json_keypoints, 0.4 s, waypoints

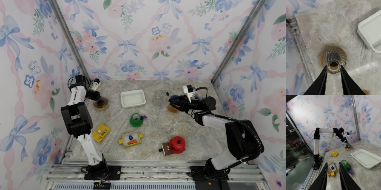R 308 -82 283, 5 99 10, 94 -1 -35, 28. L 477 419 117, 46 -18 -87, -35 -94 1, 30. Camera -120 83 879, 63 0 -78, 0 -100 1
{"right": {"points": [302.1, -200.7, 270.9, 285.9, -81.3, 291.7, 330.5, -81.8, 275.2]}, "left": {"points": [421.0, 440.1, 221.2, 467.7, 395.1, 117.1, 485.3, 442.4, 116.8]}}

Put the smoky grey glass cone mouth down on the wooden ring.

{"right": {"points": [302.0, -200.8, 270.9, 285.9, -81.3, 291.6, 330.4, -81.8, 275.1]}, "left": {"points": [420.9, 440.2, 220.7, 464.2, 386.1, 116.7, 488.7, 451.7, 116.4]}}
